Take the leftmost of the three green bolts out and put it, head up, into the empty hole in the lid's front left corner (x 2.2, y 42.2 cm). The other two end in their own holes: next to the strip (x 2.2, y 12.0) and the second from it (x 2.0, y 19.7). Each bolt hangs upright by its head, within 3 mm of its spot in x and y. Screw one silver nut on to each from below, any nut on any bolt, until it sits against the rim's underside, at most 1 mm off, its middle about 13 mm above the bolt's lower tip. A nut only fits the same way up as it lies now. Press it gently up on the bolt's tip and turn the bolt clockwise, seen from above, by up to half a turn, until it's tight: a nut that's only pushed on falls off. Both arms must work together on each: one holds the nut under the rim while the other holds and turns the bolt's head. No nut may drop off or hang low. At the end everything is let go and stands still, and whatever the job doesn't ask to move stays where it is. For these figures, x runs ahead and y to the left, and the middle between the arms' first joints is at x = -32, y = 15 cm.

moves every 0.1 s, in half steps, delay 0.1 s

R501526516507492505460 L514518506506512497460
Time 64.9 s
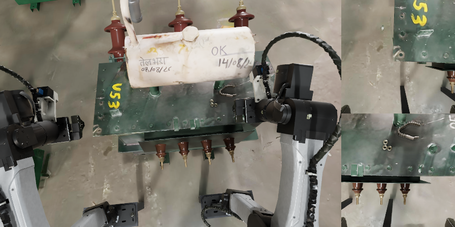C568 R558639312498586551600497508093 L420640300493588547599501513093

R500552530515482511460 L529534514512522492460
R500560535518478514460 L536538516513528491460
R494550546528472515477 L543530523523534490475
R489540556537466517487 L547526531529538490484
R486534553536468516500 L544524528529536490500
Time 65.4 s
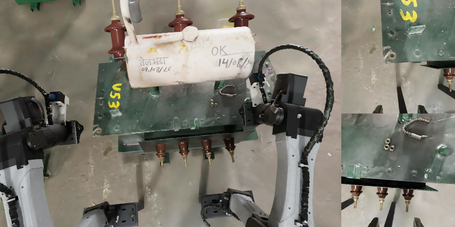C568 R559653316489585552599503515033 L424650301502588548600496503032

R485536554537466517500 L547522531529538490500
R483536559540464517500 L548522535530540489500
R485536554537466517500 L547520531529538490500
R485540554536466519500 L547522531530540489500
R483544559536464519500 L550522531532542487500
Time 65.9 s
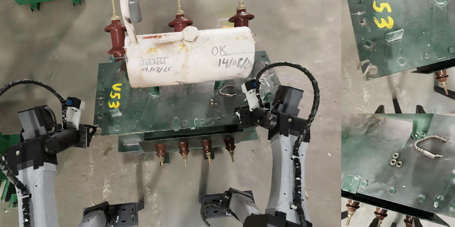C568 R559666324472574561594510531032 L431660304519582555598489483030

R482544552535466517500 L547520528530538489500
R481548550535466517500 L547520528530540489500
R479546551536466519500 L548522529533542489500
R481540547535468517500 L545522526530540489500
R479544546536468519500 L547530528529540487500
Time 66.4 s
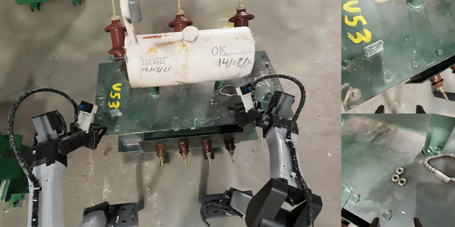C568 R557680332454562564586515548032 L438668307535573559592485463030

R478546544537466520500 L548532529529542487500
R477542540536468519500 L545530526526540487500
R474546537534468520500 L547530525529542487500
R470544535536466519500 L547532525530544486500
R470538533533468519500 L546530521529542487500
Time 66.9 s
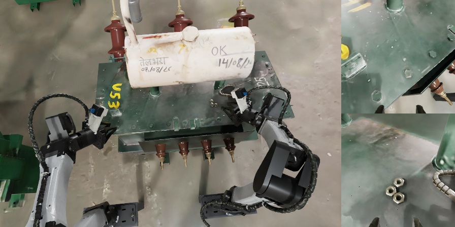C568 R554694340438547563576515563032 L444678311551564557582484444030

R475518520526476514500 L546534518529542484500
R483490511522484510500 L545530516530542486500
R487476506517488506500 L543528515529540484500
R487482501511492506500 L534514510523530487500
R487486498505492506500 L529508506522526488500
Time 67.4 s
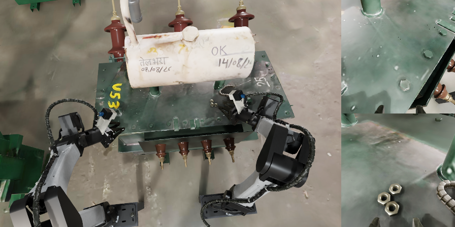C568 R552699344431537562570511571032 L449688314566554551568486428030

R489488497505494506500 L527506503520524490500
R487490495504494507500 L525512501516524488500
R487490495501494507500 L526514498512522489500
R486492494501494507500 L524508497512520489500
R488494492500494508500 L523504498512520489500
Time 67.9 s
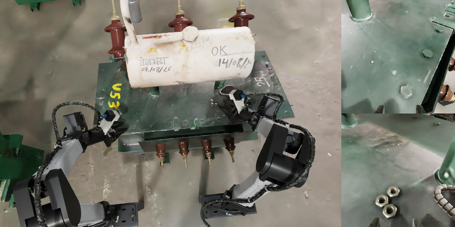C568 R552699345431536563570509571032 L451692315573549548560490420030

R486494491500494508500 L521502500512518489500
R488494492500494508500 L521504500509518489500
R488494492500494508500 L518494502510516491500
R488494492500494508500 L517488504509512492500
R488494492498494507500 L514482503509510492500
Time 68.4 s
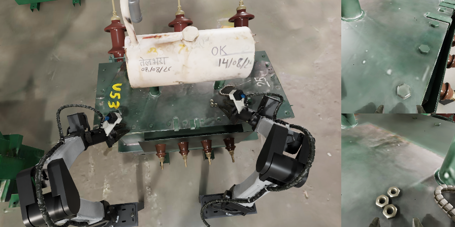C568 R552699345431536563569509571032 L453696314577546545554491416030

R488494492498494507500 L514482501506508492500
R489496494498494507500 L513484502506508492500
R489496494500496506500 L513484502505508490500
R490496495500496506500 L513484502503508492500
R490498495498496504500 L511484501503506492500
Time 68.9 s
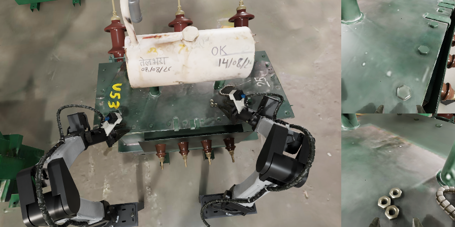C568 R551698344430535562569510572032 L453696315577546545553493416030

R490498495498496504500 L513484499503506492500
R492498494498496504500 L513486496503506492500
R490498495498496504500 L511486498503506492500
R492498494498496504500 L513486496502506490500
R490498492498496504500 L513486496502506490500
R492498494498496504500 L513486496502506490500
R490498495498496504500 L513486496500506492500
R490498495498496504500 L513488496500506492500
R492498494498496504500 L511490498502506493500
R492498494498496504500 L510490499502504493500
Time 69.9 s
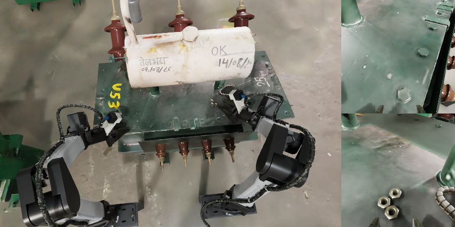C568 R551698344430535562569510572032 L453695315578544545553493415030

R492498494498496504500 L509490498500504494500
R492498494498496504500 L509492498500504494500
R490498495498496504500 L509492498500504494500
R492498494498496504500 L509492498500504494500
R493498495 L509492498500504494500
R494498497 L509492498500504494500
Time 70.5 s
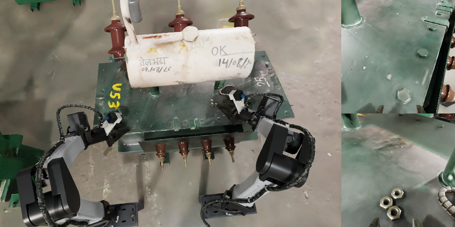C568 R551698344429535561568510573032 L453695315578544545552493415030

R496498498 L509492498
R496498498 L506494500
R496498498 L503496500
R496498498
R497498500
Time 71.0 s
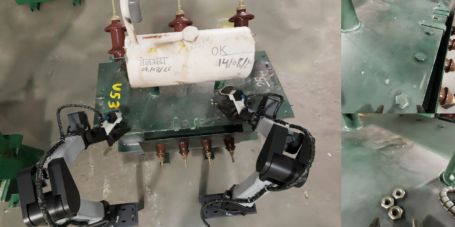C568 R551698344429535561568511573032 L454694315579542544551493414030

R496498498
R497498500 L503506500
R497498500 L507510502499498501500
R497498500 L510516502
R497498500 L510520502496496504500
R497498500 L508526500494494505500
R497498500 L507528499494494505500
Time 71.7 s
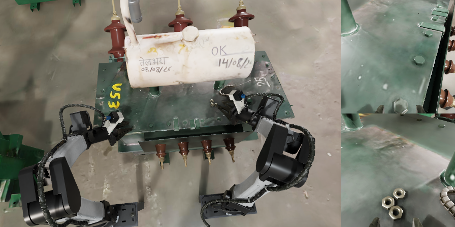C568 R551698344429534561568511573032 L456694315580541543550494413030

L506532500493492507500
L504532502493492507500
L503532503493492507500
L503530503492490510500
L503530503492488512500
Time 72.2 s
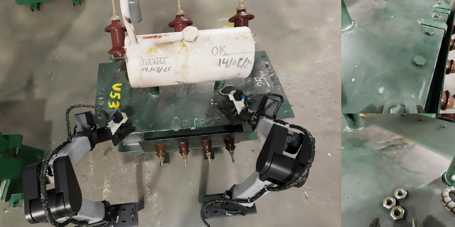C568 R550698343428534561567512573032 L459696316579543543550493414030

L504530504492486512500
L500524506494488511500
L496526504491484514500
L496530501489482515500
L494530497489484515500
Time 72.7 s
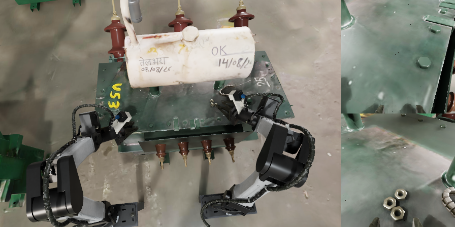C568 R550698343428534561567512573032 L461699317576547545553495415030

L492534494488484514500
L500500500500500500500
L500500500
hold
hold
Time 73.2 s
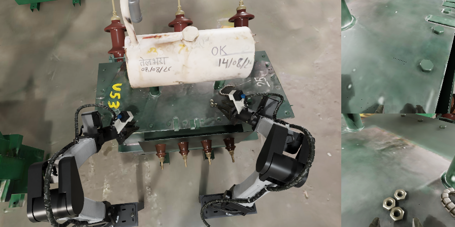C568 R550698344428534561567511573032 L462699318575547546554495416030

L492502500500498500491
L485502498500498500491
L480502496500498500483
L479500495501498499485
L479500495501498499488
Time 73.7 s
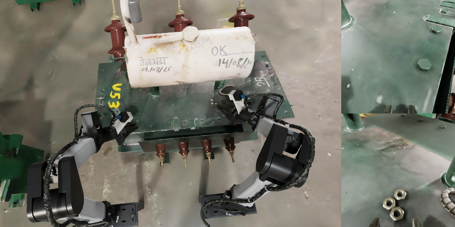C568 R550698344428534561567511573032 L461699317576547545553496415016

L482502495500498500488
L482502495499496499493
L483502496497494500493
L483504496497494500493
L483504496496494498490
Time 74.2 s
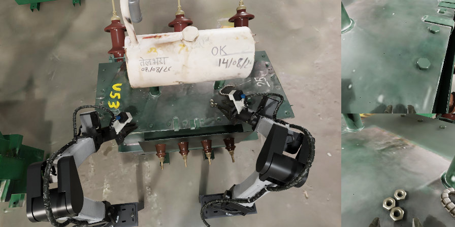C568 R550698344428534561567511573032 L461698317577546545551498414015

L483504496494494500490
L483504496494494500490
L483504496494494500490
R496504504497502500500 L483504496497494500490
R491508505494504497500 L483504496497492500490
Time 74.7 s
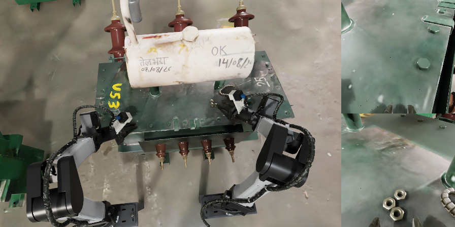C568 R550698344428534561567511573032 L461698317577546545551498414015

R490512509492504497500 L483504496497492500490
R492516510489508494500 L482506495494492500490
R501514510492508494500 L482506495494494500490
R502516511492510491500 L482506495494494500490
R504518513493510490500 L483506496494492500490
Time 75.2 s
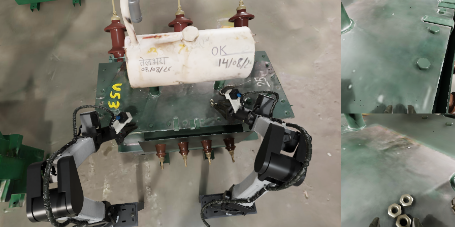C568 R547699344428537559567514573032 L461698317577545545551498414015

R501520516494510487500 L483504496494492500490
R504518513495510488500 L483504496494492500490
R506520513494512487500 L483506496494492500490
R508522512494512487500 L483506496494492500490
R507518510494510487500 L482506495494492500490
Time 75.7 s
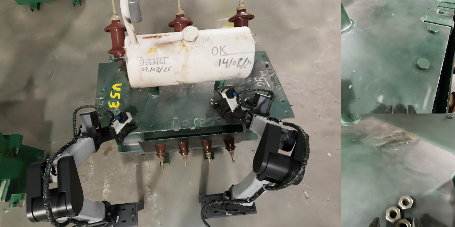C568 R546701345431542559569513571032 L461698317577545545551498414015

R508520509494510487500 L482506495494492500490
R511524506491510487500 L482506495494492500490
R511526503489512485500 L483506496494492500490
R510528502489512485500 L483506496494492500490
R510528502489510485500 L483506496494492500490
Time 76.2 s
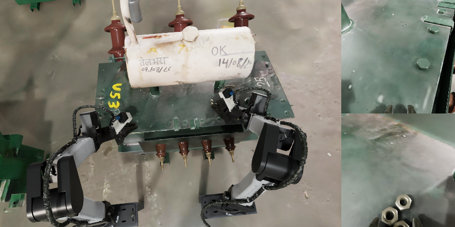C568 R545703346435547559571510570032 L461698317577545544551498414015

R511526498489510488500 L485506495494492500490
R512526495489510491500 L483506496494492500490
R500500500500500500500 L483506496494492500490
L483506496494492500490
L483506496494492500490
L483506496494492500490
R506500497500500500495 L485506495494492500490
R512500495500500500495 L483506496494492500490
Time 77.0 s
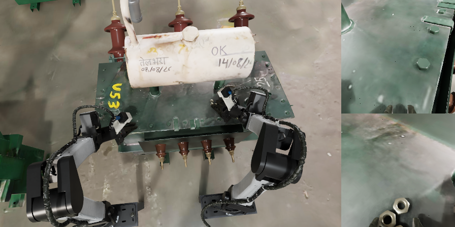C568 R545703347436548560571508570031 L461698317577545545551498414015

R514500495500500500490 L483506496494492500490
R512500495500502500490 L485506495494492500490
R511500498500502500490 L483506496494492500490
R510500499500502500490 L483506496494492500490
R510500499500502500492 L485508495494492500490
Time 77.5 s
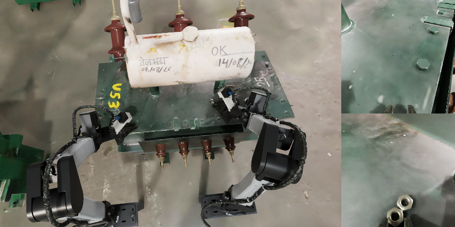C568 R545703346435548559570508571016 L461698317577545545551498414015

R510500499500502500492 L485508495494492500490
R510500499500502500495 L483508496494492500490
R510500499500502500495 L483508496493492501490
R508500500500502500505 L485508495493492501490
R508500500 L483508496494492503490
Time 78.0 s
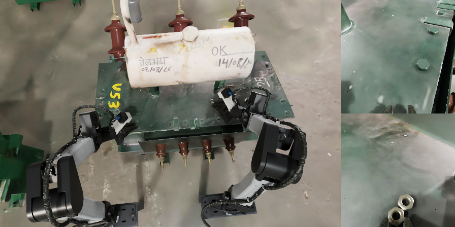C568 R545703346435548559570509571015 L461698317578545545551498414015

R508502500 L483508496496492501490
R508502500 L483508496496492501490
R508502500 L483508496494492503490
R508500500 L483508496494492503490
R510500502 L485508495494492503490
R508500500 L483508496494492503490
R508500500 L483508496494492503490
R508500500 L483508496494492503490
R508500500 L483508496496492501490
R507500502 L483508496496492501490
R506500500 L483508496496492501490
R506500500 L485508495494492503490
R506500500 L485508495494492503490
R506500500 L485508495494492503490
R506500500 L485508495494492503490
R506500500 L483508496494492503490
R504500502 L483508496496492501490
R503502500 L483508496496492501490
L483508496496492501490
L485508495494492503490
R500502500500500500514 L485508495494492503514
